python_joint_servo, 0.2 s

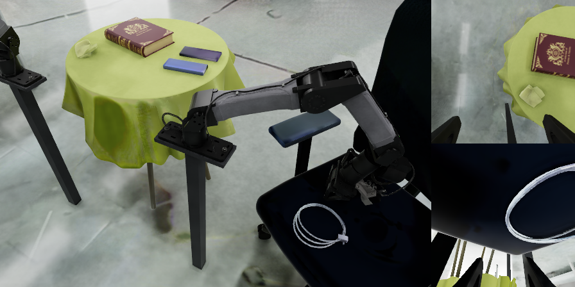R joints -69 162 116 -62 -5 14, 159 -720 -166, -2 34 -94, -100 -9 -2, 48. L joints 12 75 99 -84 7 11, 275 387 318, 50 -1 -87, -2 -100 0, 92. Camera -530 -669 608, 64 31 -70, 45 -89 2
right.servo_j([-1.208, 2.827, 2.020, -1.085, -0.094, 0.239])
right.gripper.move(0.048)
left.servo_j([0.203, 1.316, 1.728, -1.460, 0.127, 0.190])
left.gripper.move(0.092)

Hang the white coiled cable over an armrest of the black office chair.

right.servo_j([-1.215, 2.857, 2.043, -1.083, -0.072, 0.219])
right.gripper.move(0.047)
